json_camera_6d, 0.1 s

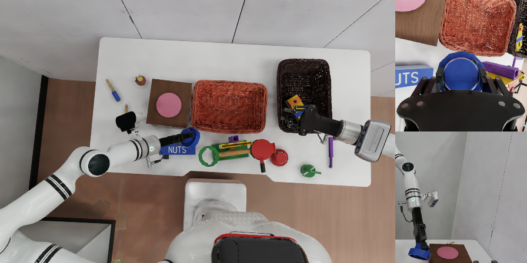R 256 -48 634, -93 -31 21, 30 -95 -9, 19. L -45 16 761, 60 -16 78, 76 -17 -62, 47. Camera 955, -1 -8 -100
{"right": {"position": [0.256, -0.048, 0.634], "rotation": [-0.230, 0.017, -0.973, 0.301, -0.950, -0.088], "gripper": 0.019}, "left": {"position": [-0.045, 0.016, 0.761], "rotation": [-0.230, -0.973, -0.022, 0.764, -0.166, -0.623], "gripper": 0.047}}

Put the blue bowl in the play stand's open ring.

{"right": {"position": [0.255, -0.050, 0.633], "rotation": [-0.216, 0.037, -0.976, 0.310, -0.945, -0.105], "gripper": 0.018}, "left": {"position": [-0.028, 0.010, 0.751], "rotation": [-0.241, -0.970, 0.015, 0.729, -0.191, -0.657], "gripper": 0.003}}
